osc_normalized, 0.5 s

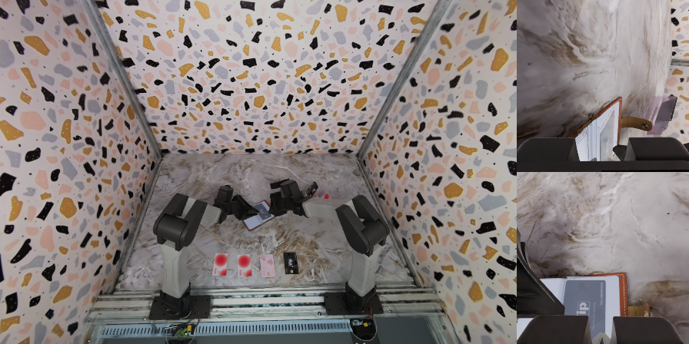R 368 -32 19, 46 55 -70, 50 -81 -31, 0. L 363 35 25, 43 -70 -56, 30 -47 83, 13. Camera -133 61 883, 66 -4 -75, -3 -100 3

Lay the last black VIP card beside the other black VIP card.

[0.000, 0.000, 0.000, 0.000, 0.000, 0.005, 1.00, 0.012, -0.021, -0.004, 0.000, 0.000, 0.000, 0.64]
